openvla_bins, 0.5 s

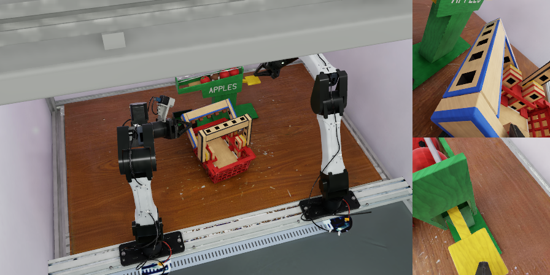R 195 -247 1524, -70 34 63, 25 -71 66, 0. L -75 -45 1407, 83 -17 53, 55 11 -83, 45. Camera 1164, 1 -67 -74

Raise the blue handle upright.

128 129 129 128 128 128 0 133 130 113 162 123 149 113
